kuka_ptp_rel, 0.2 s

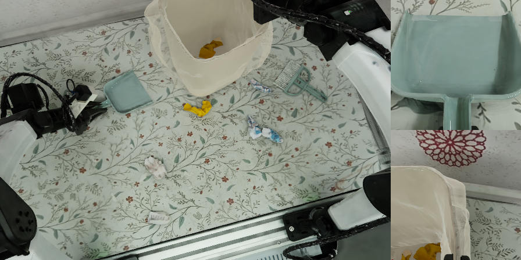R joints 6 110 105 -33 -6 0, 544 -218 277, 80 20 -57, 21 -98 -5, 3. L joints 7 130 84 -29 50 68, 463 229 23, 26 -74 -61, -94 -34 1, 16. Camera 180 12 741, 20 -6 -98, -24 -97 1

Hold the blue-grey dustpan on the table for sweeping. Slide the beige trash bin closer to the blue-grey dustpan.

R: PTP_REL {A1 -0.02, A2 0.06, A3 0.10, A4 -0.06, A5 0.00, A6 -0.10}
R: GRIP(0.0)
L: PTP_REL {A1 -0.04, A2 -0.03, A3 -0.06, A4 0.07, A5 -0.02, A6 -0.05}
L: GRIP(0.0)
